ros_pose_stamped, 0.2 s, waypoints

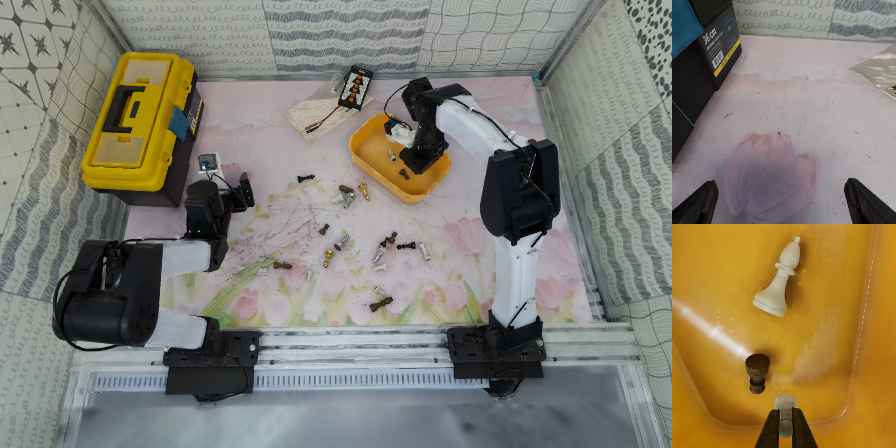R 417 -174 42, 0 -2 -100, 67 -75 1, 7. L 378 293 76, 89 7 -44, 8 -100 0, 84. Camera -36 24 838, 36 1 -93, -1 -100 -2
right_pose: {position: {x: 0.4165, y: -0.1735, z: 0.0422}, orientation: {x: 0.934, y: 0.356, z: -0.005, w: 0.007}}
right_gripper: {position: 0.0074}
left_pose: {position: {x: 0.3776, y: 0.2927, z: 0.0756}, orientation: {x: -0.849, y: -0.035, z: -0.527, w: 0.022}}
left_gripper: {position: 0.0842}

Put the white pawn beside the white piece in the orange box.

right_pose: {position: {x: 0.4177, y: -0.1738, z: 0.0342}, orientation: {x: 0.934, y: 0.358, z: -0.008, w: -0.002}}
right_gripper: {position: 0.0000}
left_pose: {position: {x: 0.3777, y: 0.2927, z: 0.0757}, orientation: {x: -0.849, y: -0.035, z: -0.528, w: 0.022}}
